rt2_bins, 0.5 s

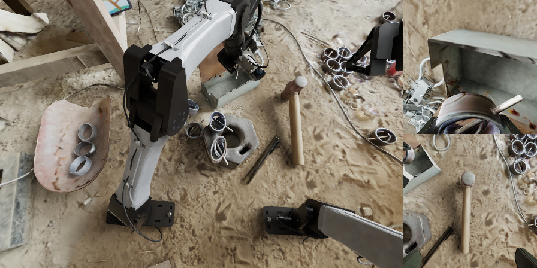R 280 -272 307, 49 1 -87, 2 -100 1, 92. L 486 -65 109, 32 -28 -90, -55 72 -42, 60. Camera 38 26 542, 38 6 -92, 5 -100 -4

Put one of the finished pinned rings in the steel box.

0 128 128 128 128 128 128 0 129 128 105 129 131 128 203
